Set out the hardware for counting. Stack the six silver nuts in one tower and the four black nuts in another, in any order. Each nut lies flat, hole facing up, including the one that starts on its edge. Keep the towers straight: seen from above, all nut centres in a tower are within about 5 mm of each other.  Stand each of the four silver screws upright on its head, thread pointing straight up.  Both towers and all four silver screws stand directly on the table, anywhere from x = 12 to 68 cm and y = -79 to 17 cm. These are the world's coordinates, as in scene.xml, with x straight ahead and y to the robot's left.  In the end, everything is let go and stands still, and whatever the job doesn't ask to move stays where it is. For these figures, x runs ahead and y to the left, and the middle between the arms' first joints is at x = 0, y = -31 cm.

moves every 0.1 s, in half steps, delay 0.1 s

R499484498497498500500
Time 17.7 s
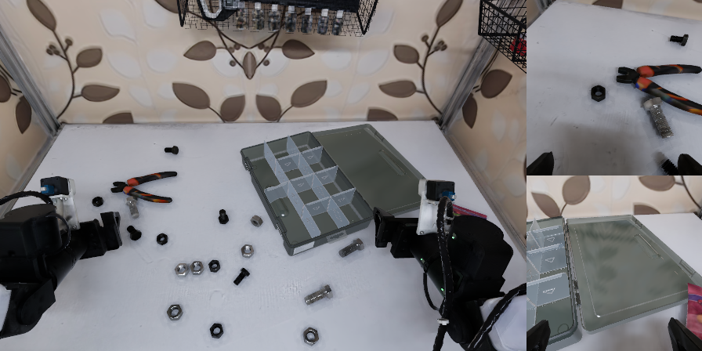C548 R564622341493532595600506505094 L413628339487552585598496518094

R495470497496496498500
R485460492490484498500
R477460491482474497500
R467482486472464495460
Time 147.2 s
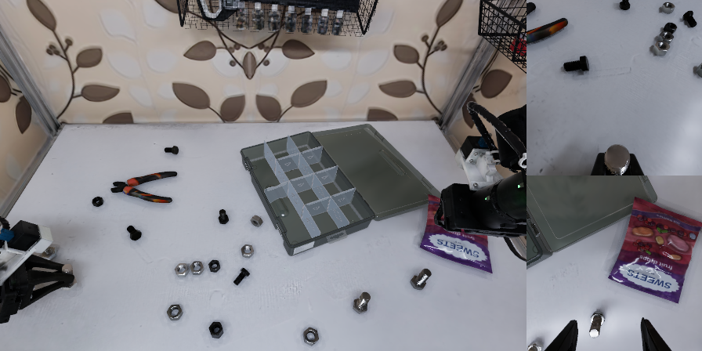C548 R578609326505592540599500489049 L413629311567558545559495419015

L499450498546470464490
L501452507539480472490
L499458514536486477490
L497464515534490482490
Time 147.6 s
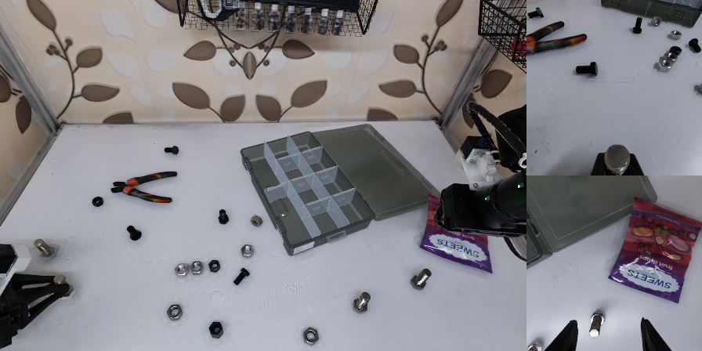C548 R578609326505592540599500489049 L412629308566544561570496429015

L499472511531490481490
L501472510525492484490
L502474512522496486490
L500476516521498488490
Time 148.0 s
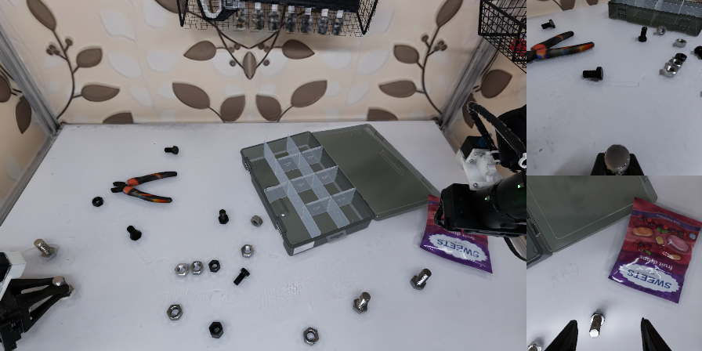C548 R578609326505592540599500489049 L412630308564538567573498432015

L502482514518498487490
L502482512517498486490
L503476510515498487490
L502470512517498489490
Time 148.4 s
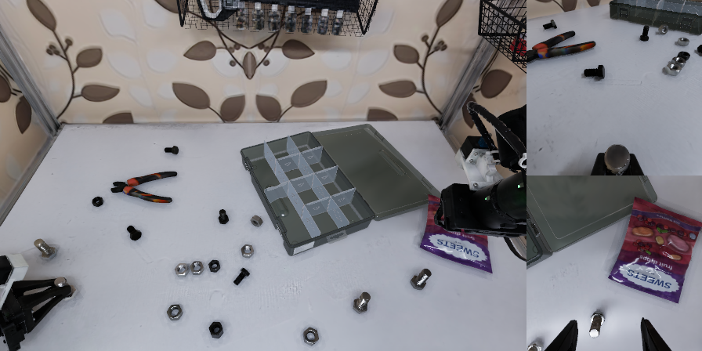C548 R578609326505592540599500489049 L412632308564537568573499432015

L503466510517498489490
L503466510515498487490
L503466510515498487490
L503466510515500487490
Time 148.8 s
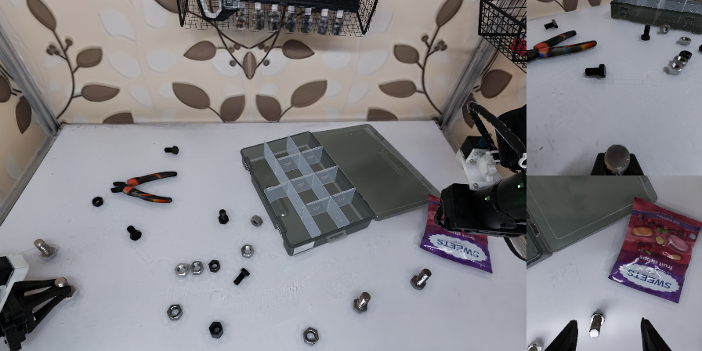C548 R578609326505592540599500489049 L411632308563536568574499432015

L505466509515500487490
L505466509515500487490
L505466509515500487490
L505466509515500487490
L505466509515500487490
L505466509514500488490
L505466509514500488490
L504468507514500488490
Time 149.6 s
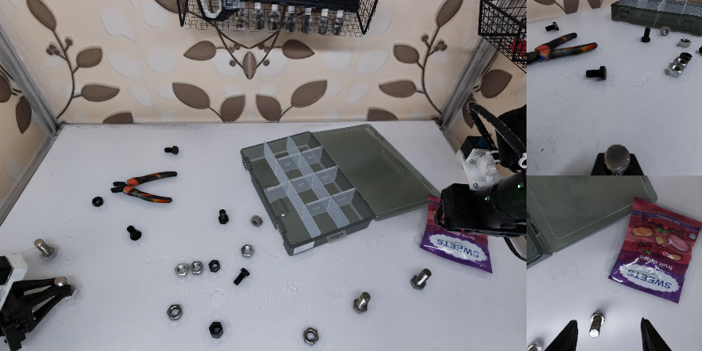C548 R578609326505592540599500489049 L411632309563535569574500432015

L504470507512500490490
L504470507512500490490
L504472507512500490490
L504472507512500490490
L504472507511500488490
L504472507511500491490
L504472507511500491490
L504472507511500491490
L504472507511500491490
L504472507511500491490
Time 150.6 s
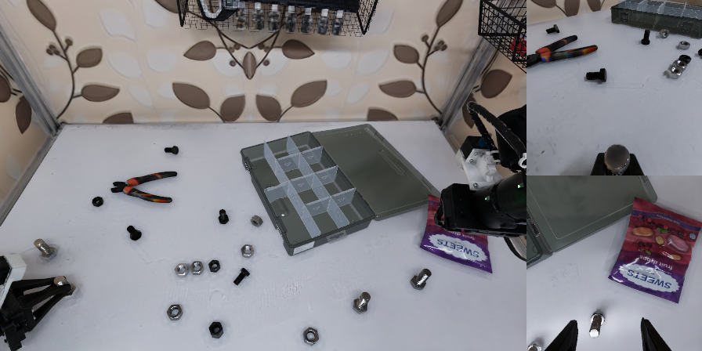C548 R578609326505592540599500489049 L412631309564534569574500432015

L502476506511500491490
L502476506509500492490
L502478506509500492490
L502478506508500494490
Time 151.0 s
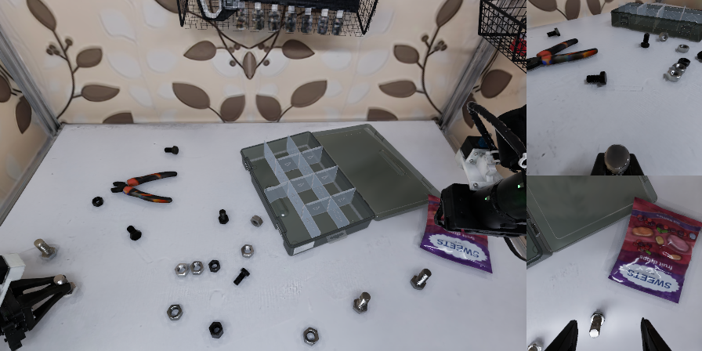C548 R578609326505592540599500489049 L412631309564532570574500432015

L502480506508500494490
L502490506508500494490
L500498506508500494490
L501504504508500494490
L501508504508500494490
L501500504509500495490
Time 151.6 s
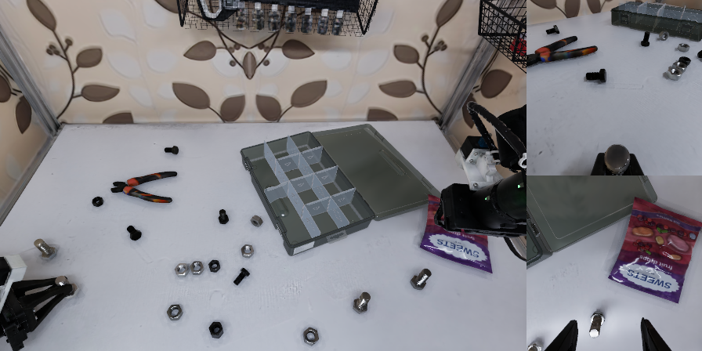C548 R578609326505592540599500489049 L412632309564532569574498432015

L501500504510500497490
L502500506510500497490
L501504504509500495490
L501502504509500495490
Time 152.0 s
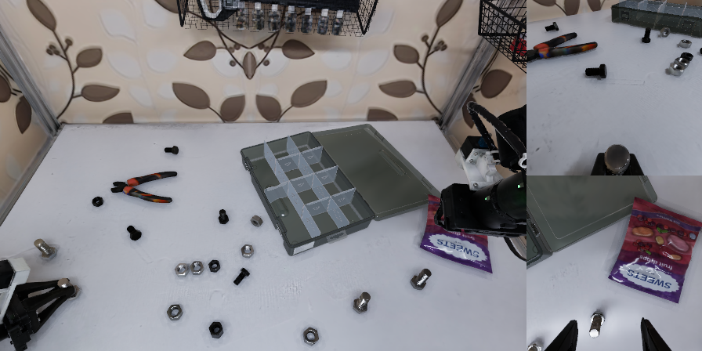C548 R578609326505592540599500489049 L412635309564532570574498432015

L501496504507500496490
L501496504507500499490
L500496503
L501496502
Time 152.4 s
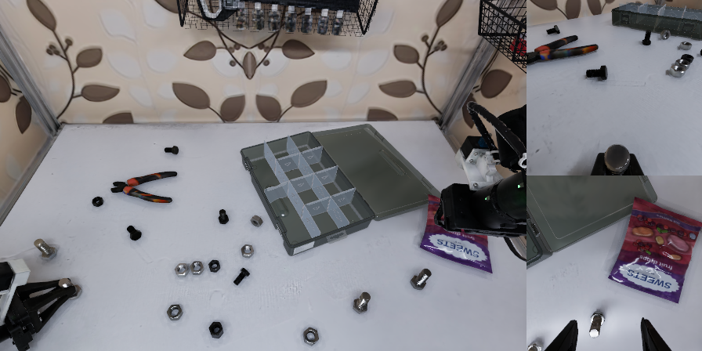C548 R578609326505592540599500489049 L412635309565530570574499433015

L501496502
L501496502
L503496500
L503496500
L503496500
L503496500
L503496500
L503496500
hold
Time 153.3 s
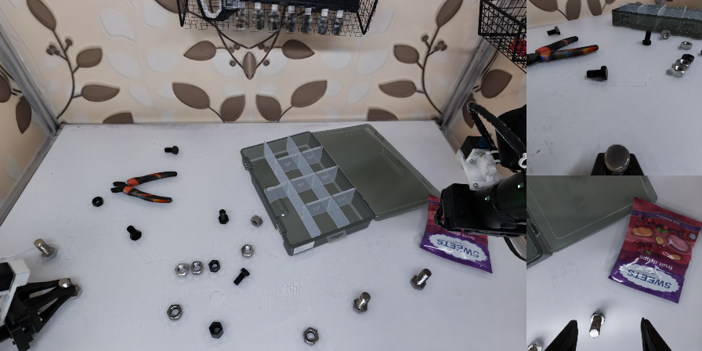C548 R578609326505592540599500489049 L412635309564529571574500433015

hold
hold
hold
L501498502502500499536
L500498500500500500536
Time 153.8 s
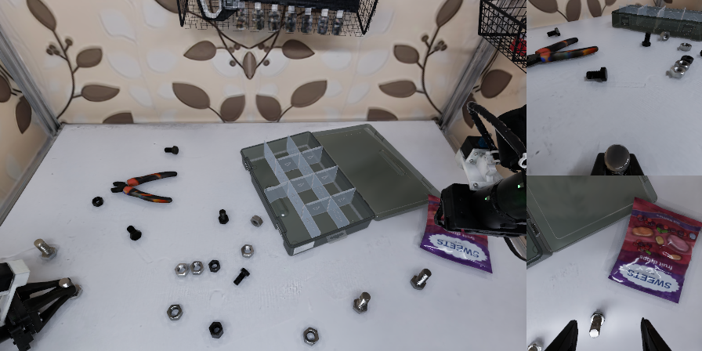C548 R578609326505592540599500489049 L412635310565528571574500433020

L500500500500500500525
hold
hold
L500504500
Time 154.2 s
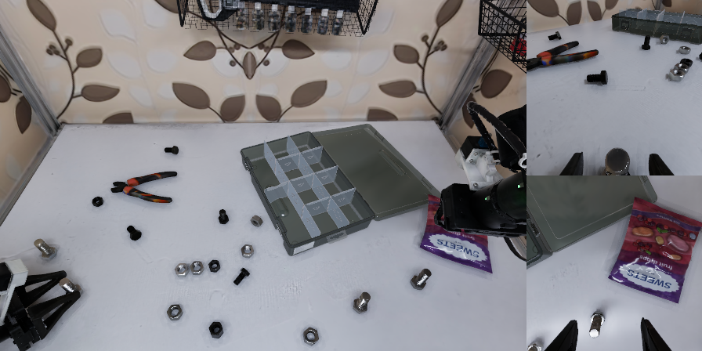C548 R578609326505592540599500489049 L412634310565527571574500433049

L499486498
L499468498
L508440501494504505500
L515418506491508511500
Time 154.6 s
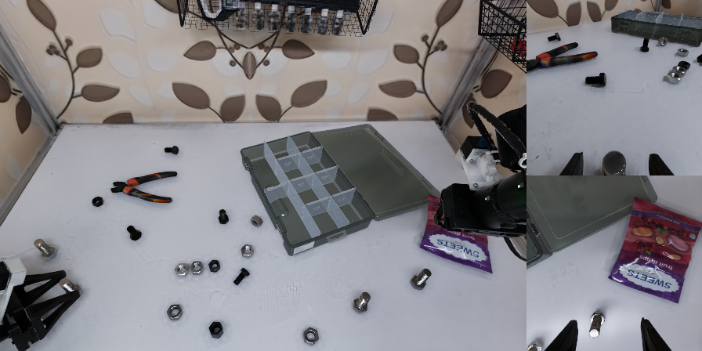C548 R578609326505592540599500489049 L412632309565527571574500433049

L536434509482518516507
L553464507470524517507
L562500502461524520500
L557516502460522526500
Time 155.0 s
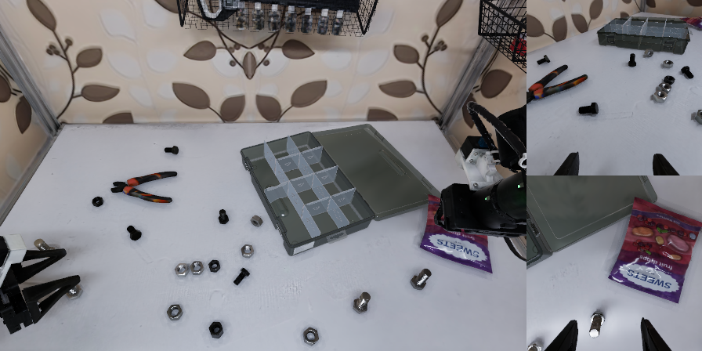C548 R578609326505592540599500489049 L419620311571532563565505424055

L551516507465522533500
L546514514470520539500
L543512516475520542500
L541510515477520543500
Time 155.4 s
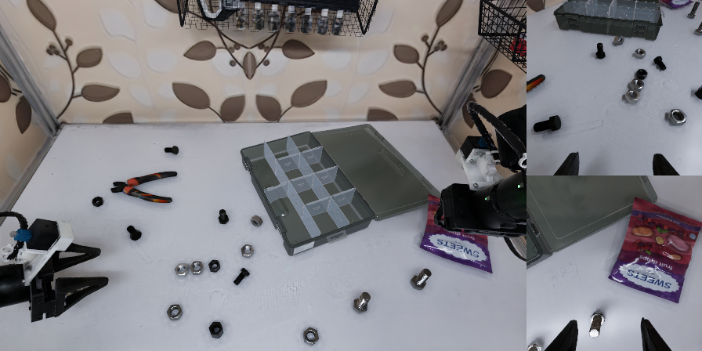C548 R578609326505592540599500489049 L432621312577547543550499413055

L538508517481518545500
L538508520483518545500
L538512520485518547500
L537514521485518547500
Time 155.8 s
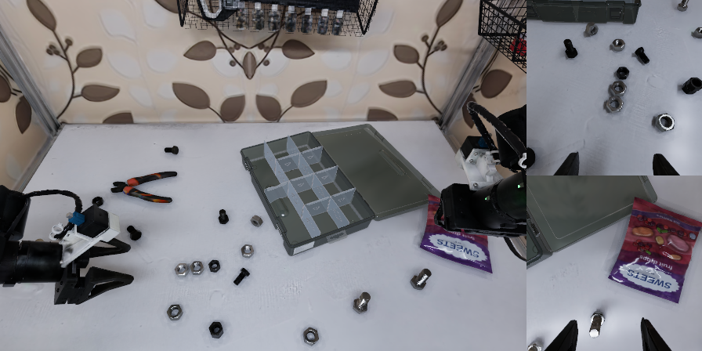C548 R578609326505592540599500489049 L443621313574562525534498406055

L537514521489518549500
L535512523492518549500
L535510523495520549500
L533508524497520549500
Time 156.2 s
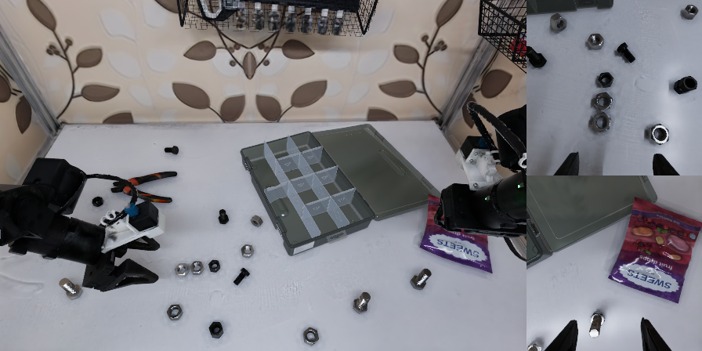C548 R578609326505592540599500489049 L453622314565575509518496402055

L533506524500520550500
L535506523502520548500
L536506524505520549500
L535506526506522550500
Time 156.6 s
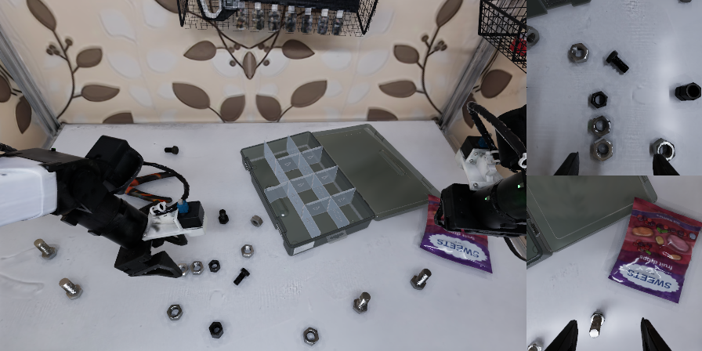C548 R578609326505592540599500489049 L464623316551586498501497400055

L529508525509520548500
L524510525509518545500
L507510520510510536500
L497514521509506529500
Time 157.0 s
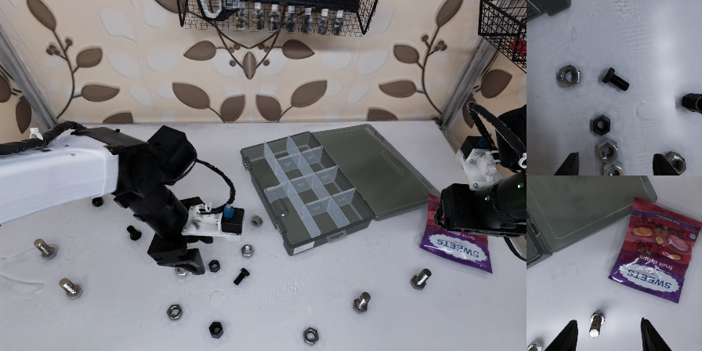C548 R578609326505592540599500489049 L473625318536593492488496401055

L491516521511504525500
L491516523511502519500
L497514524513502518500
L497508524513502515500
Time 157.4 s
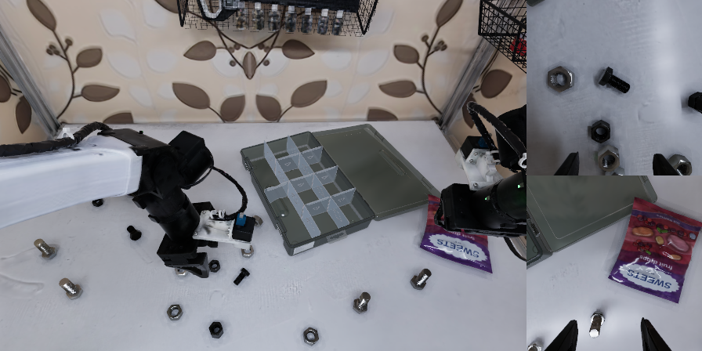C548 R578609326505592540599500489049 L473628318529595490485494401055

L496508527513502512500
L496508529515500511500
L497508531515500508500
L496508529515500508500
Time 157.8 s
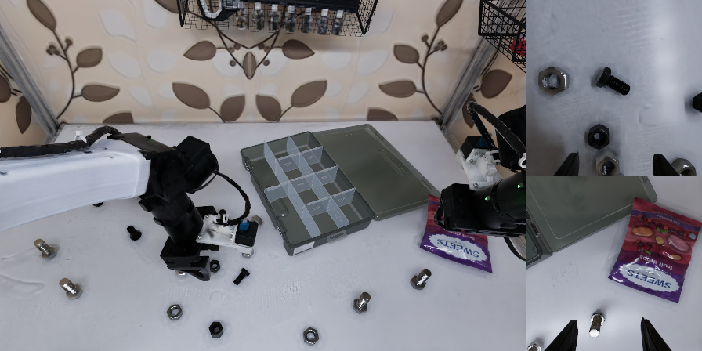C548 R578609326505592540599500489049 L474631318527596489484493402055

L495504525513500510500
L493502522513500510500
L491502521512500511500
L491502521512500511500
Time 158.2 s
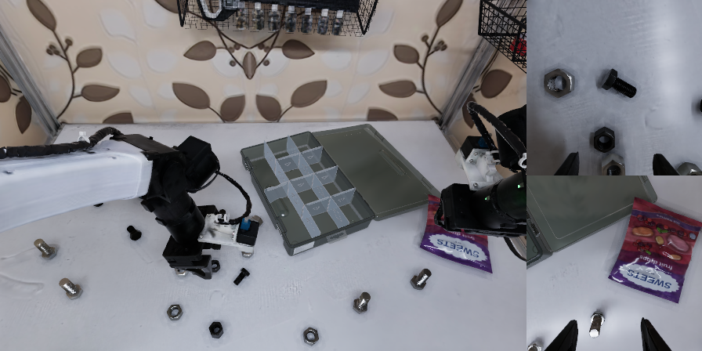C548 R578609326505592540599500489049 L474631319527596490484494401055

L490502519512500511500
L491500518512500511500
L491500518512500511500
L491500518512500511500
L491500518511500509500
L490500519511500509500
L490500519511500509500
L491500518511500509500
L491500518511500509500
L490500519511498509500
L490500519511498509500
L490500519511498509500
L491500518511500509500
L491500518511500509500
L490500516511500509500
L492500515509500508500
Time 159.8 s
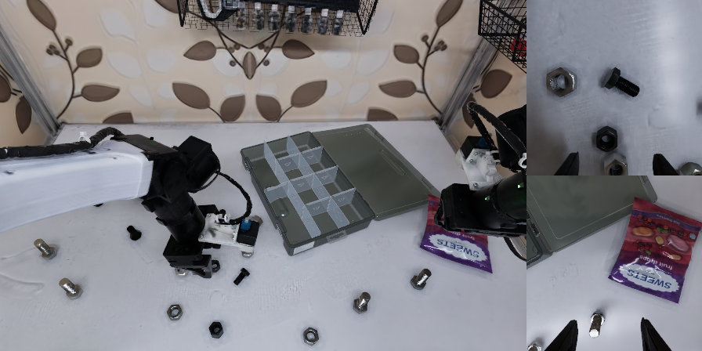C548 R578609326505592540599500489049 L474632319527596491484495401056

L493500514509500508500
L493500514509500508500
L493498514509500508500
L493500511506500508500
L493498511506500508500
L496512511506500508500
L499524511506500508500
L499524511506500508500
L496528508506500508500
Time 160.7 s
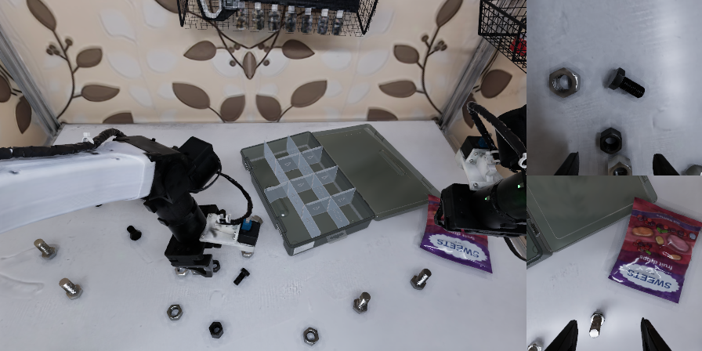C548 R578609326505592540599500489049 L475633320526596492484496401056

L494526508506500508500
L494526508508500506500
L495526510506500508500
L495522510506500508500
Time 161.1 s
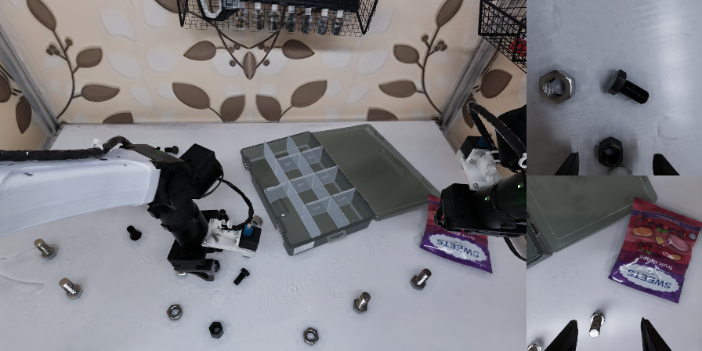C548 R578609326505592540599500489049 L475636320526596492483496401056

L493522511506500508500
L492522509506500508500
L492520506506500508500
L492514506506500508500
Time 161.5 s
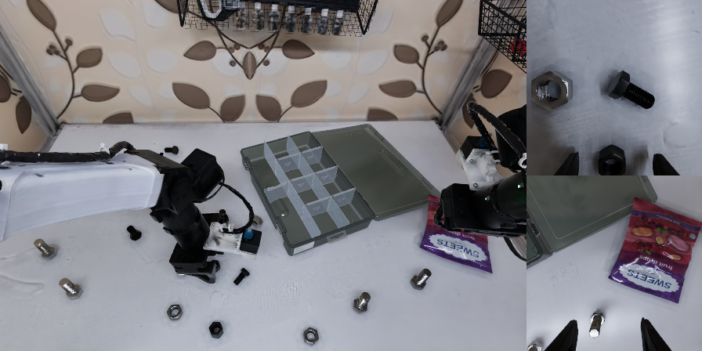C548 R578609326505592540599500489049 L475639320526596492483496401056

L494510508506500508500
L492506509506500508500
L491506508506500508500
L491506508506500508500
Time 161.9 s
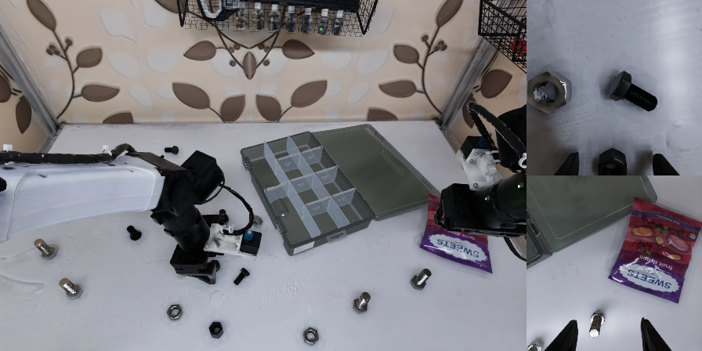C548 R578609326505592540599500489049 L475640320527596492483497401056

L492506506506500508500
L492506506506500508500
L491506505505500509500
L491506505505500509500
L491506505505500509500
L491506505505500509500
L491506505505500509500
L490506506505500509500
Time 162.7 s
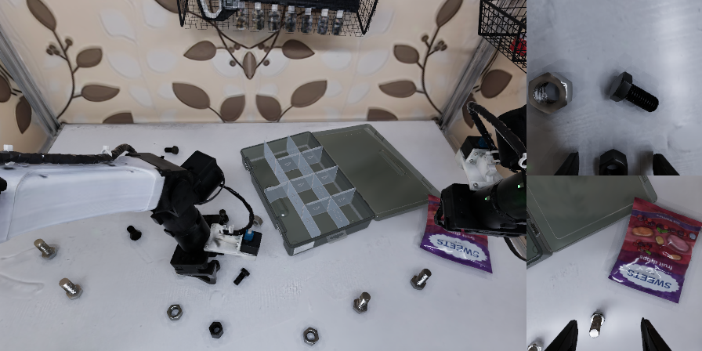C548 R578609326505592540599500489049 L475640320526596493483497401056

L491504505504498507500
L494502505504498505500
L495502504
L497502503
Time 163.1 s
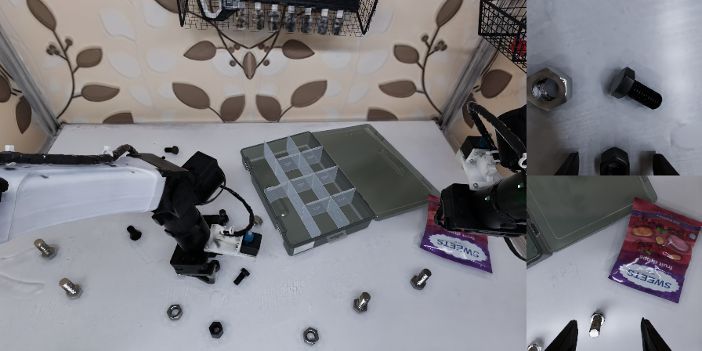C548 R578609326505592540599500489049 L474640321524597494483498401056

L497502503
hold
hold
hold
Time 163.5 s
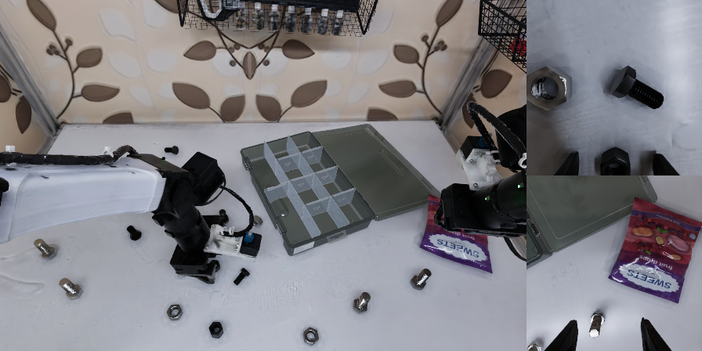C548 R578609326505592540599500489049 L474641321524597494483498401056

hold
hold
L498498501501500502460
L498498501501500502460
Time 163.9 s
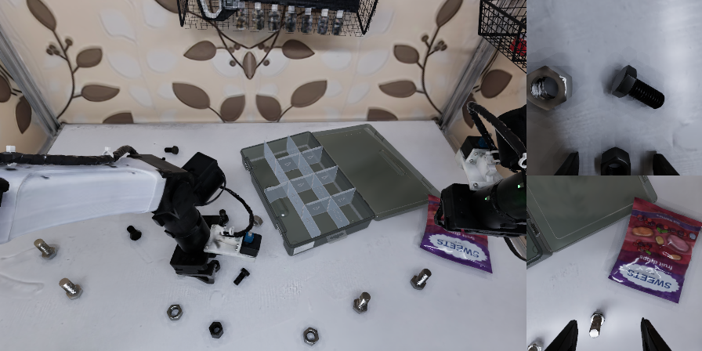C548 R578609326505592540599500489049 L474641321524597495483499401046

L499498498498500501472
L499498498498500501489
L499498498500500500490
L499498498500500500490
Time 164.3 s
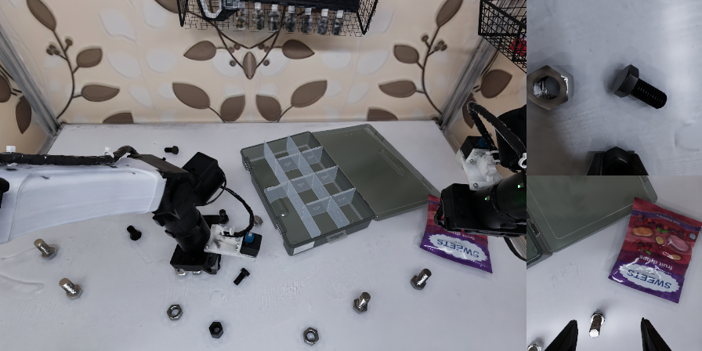C548 R578609326505592540599500489049 L474641321523597495483499401020

L499478498
L499458498
L500430482498492501490
L504402468500484500490
L509400448505474496490
L511410433506464495490
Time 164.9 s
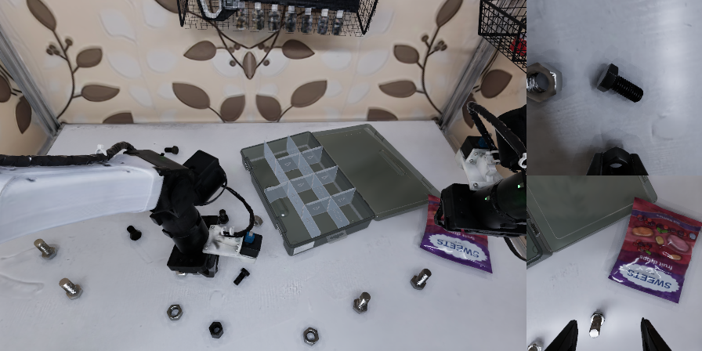C548 R578609326505592540599500489049 L474635317521597494487497401020

L503446445503470497490
L498468439498464501490
L498476439498460501490
L498476452502466499490
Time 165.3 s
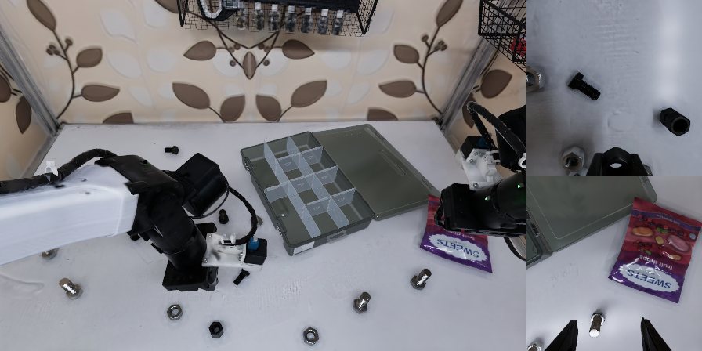C548 R578609326505592540599500489049 L475628306521598497500497400020

L506468458505468496490
L508472467506466495490
L504480465505468496490
L505480478505476496490
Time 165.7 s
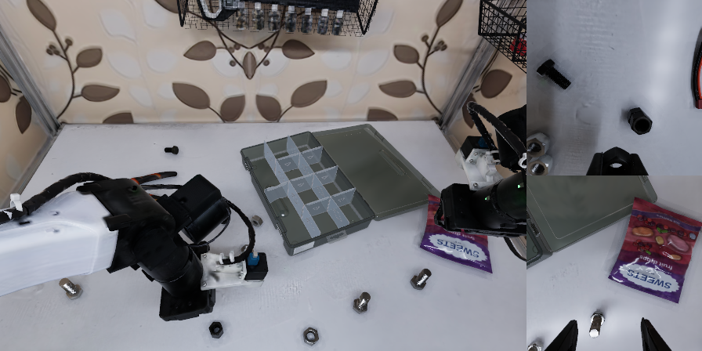C548 R578609326505592540599500489049 L475626297520598500514497401020

L507486489505480493490
L508492494506482495490
L507498489506484495490
L511494491508486494490
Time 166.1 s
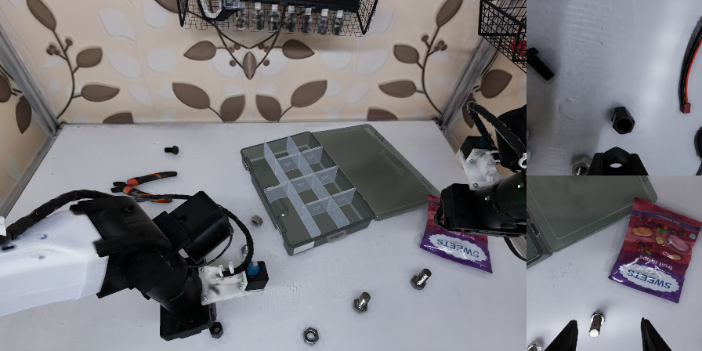C548 R578609326505592540599500489049 L475627293519598501522497403020

L510488499506488492490
L511490507508490491490
L510494512506494492490
L509500511508496494490
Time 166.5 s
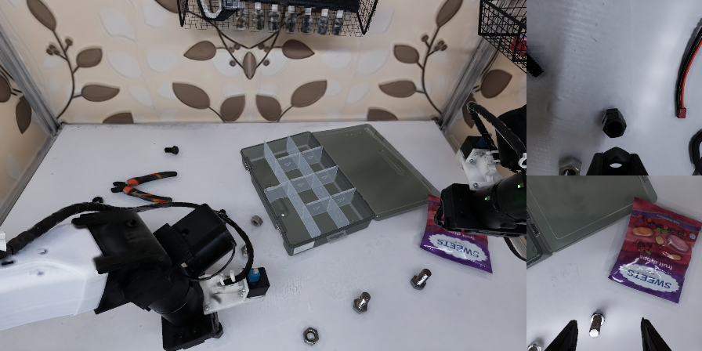C548 R578609326505592540599500489049 L475629291519598502527497404020

L509498511508498494490
L509496511506498495490
L508492509506498495490
L508490509506498495490
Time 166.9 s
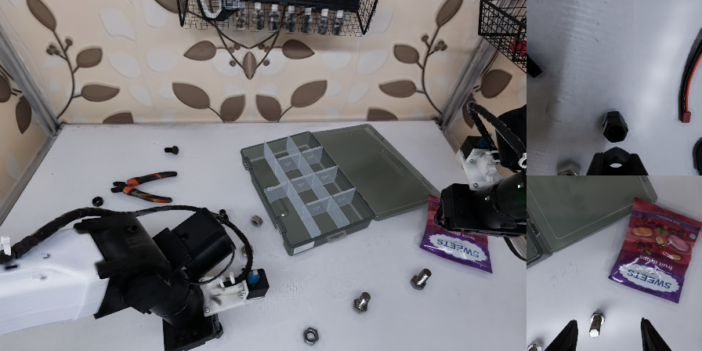C548 R578609326505592540599500489049 L476630291519598503528498404020

L508490509505498496490
L506490508503500495490
L506490508503500495490
L506490508503500495490
L506490508503500495490
L506490508503500495490
L506490508503500495490
L507490505
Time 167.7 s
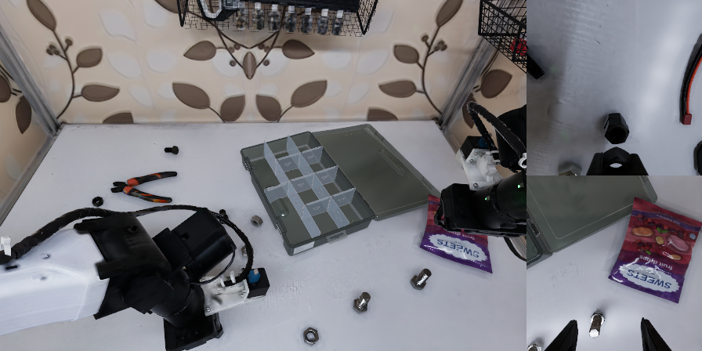C548 R578609326505592540599500489049 L476630291520598504528498404020

L505490503
L505490503
L504492502
L504492502
L504490502
L503492503
L504492502
L504490502
L504492502
L504492502
L504492502
L504492502
L503492503
L503492503
L506500500
L510508499
L510514499
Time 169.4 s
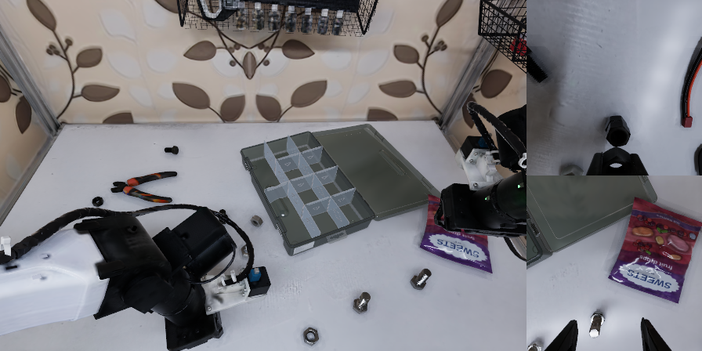C548 R578609326505592540599500489049 L477630292521598505528499404020

L507518499
L506516498
L506520498
L503524497
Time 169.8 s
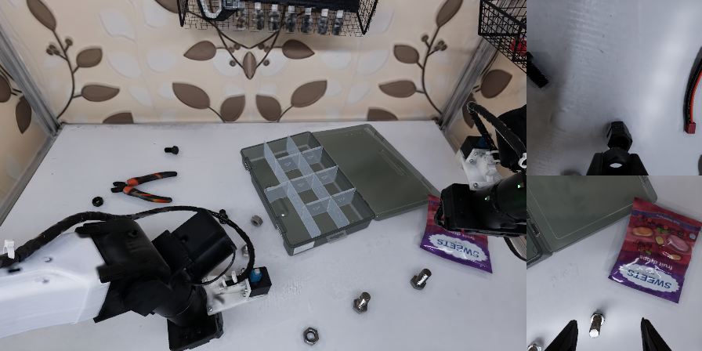C548 R578609326505592540599500489049 L477631292523597506528500404020

L502528496
L502524496
L503516497
L503512497
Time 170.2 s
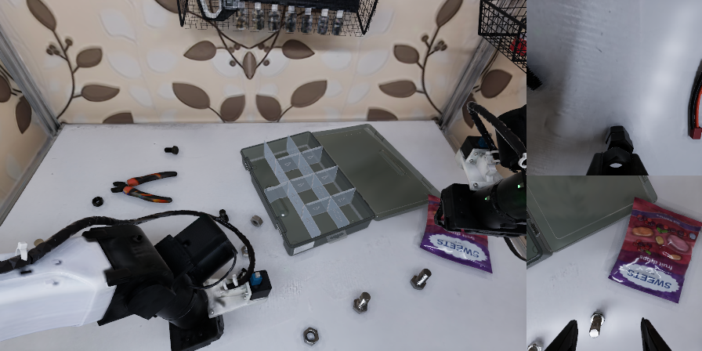C548 R578609326505592540599500489049 L477633292522597506528500404020

L502510496
L500510497
L499512496
L499512496
L499512496
L499512496
L499510496
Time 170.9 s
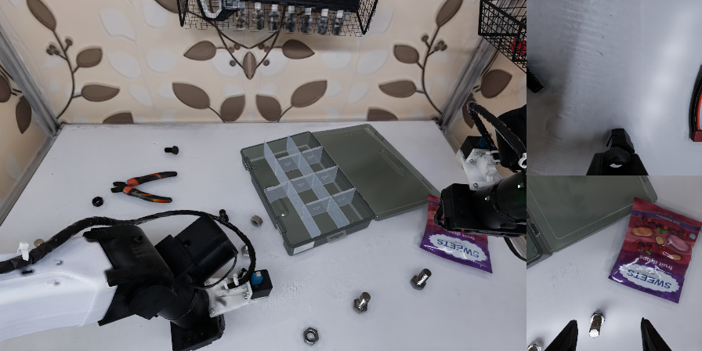C548 R578609326505592540599500489049 L478633293523597506528500404020

L499510496
L499506496
L499506496
L499506496
L499506496
L499506496
L499506496
L499506496
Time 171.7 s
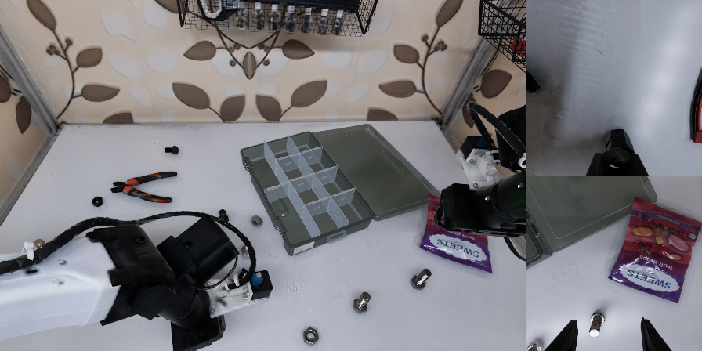C548 R578609326505592540599500489049 L478634292522597506528499404020

L500504497
hold
hold
hold
